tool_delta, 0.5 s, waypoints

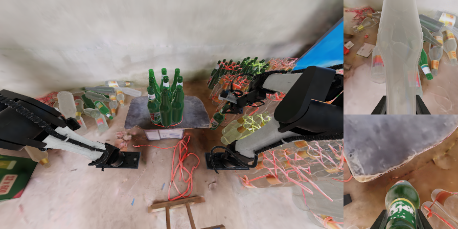R 324 473 355, -45 88 17, 38 2 93, 33. L -591 491 284, -49 47 73, 83 1 55, 33. Camera 784, 0 83 56, 100 0 0

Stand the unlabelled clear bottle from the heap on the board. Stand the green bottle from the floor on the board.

R541498416485502522467 L500498501501500499467
